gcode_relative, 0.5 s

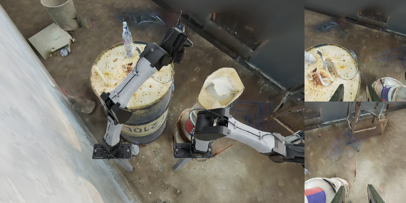R -5 -572 1062, 41 -62 -67, -87 -49 -8, 34. L 381 -107 1245, 75 -28 -60, -39 -92 -6, 34. Camera -195 -5 1842, 46 0 -89, -1 -100 -1

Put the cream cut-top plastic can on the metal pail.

T1 G91 G1 X0.0 Y0.0 Z0.0 A0.0 B0.0 C0.0 S34.7
T2 G91 G1 X14.8 Y35.0 Z-0.4 A1.0 B1.4 C4.0 S34.6
